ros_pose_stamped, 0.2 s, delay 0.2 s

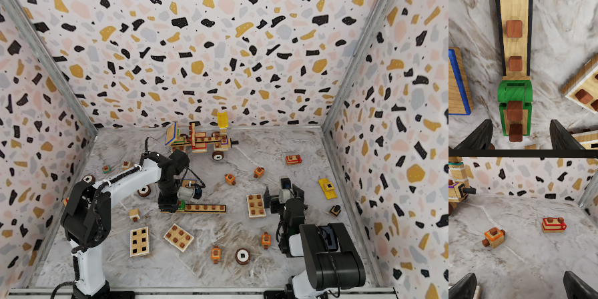R 359 -293 90, 97 3 -25, 5 -100 8, 94. L 318 110 62, -2 2 -100, -100 2 2, 59. Camera -118 -107 907, 63 2 -77, 0 -100 -3
right_pose: {position: {x: 0.3587, y: -0.2928, z: 0.0899}, orientation: {x: 0.789, y: 0.042, z: 0.612, w: 0.016}}
right_gripper: {position: 0.0936}
left_pose: {position: {x: 0.3180, y: 0.1096, z: 0.0621}, orientation: {x: 0.699, y: -0.715, z: -0.015, w: 0.002}}
left_gripper: {position: 0.0595}

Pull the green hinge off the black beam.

right_pose: {position: {x: 0.3587, y: -0.2927, z: 0.0900}, orientation: {x: 0.789, y: 0.042, z: 0.612, w: 0.016}}
left_pose: {position: {x: 0.3242, y: 0.1042, z: 0.0422}, orientation: {x: 0.696, y: -0.718, z: 0.004, w: -0.001}}
left_gripper: {position: 0.0598}
